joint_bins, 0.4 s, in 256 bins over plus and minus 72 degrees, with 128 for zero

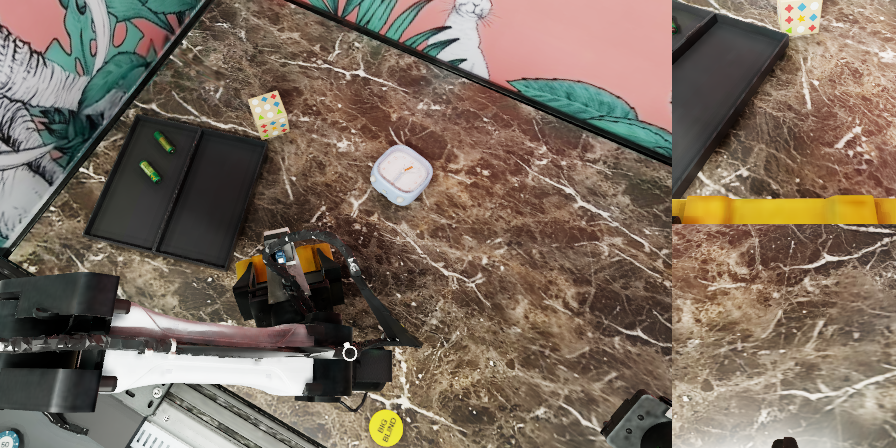R joints -8 65 57 -53 -1 0, 279 -334 185, 48 -5 -87, -11 -99 0, 0. L joints -63 109 69 -72 -56 -116, 244 126 114, 64 56 -53, 65 -76 -1, 95. Camera 134 -11 753, 29 15 -94, 47 -88 0

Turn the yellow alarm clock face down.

128 128 128 128 128 128 0 128 128 128 128 128 128 255
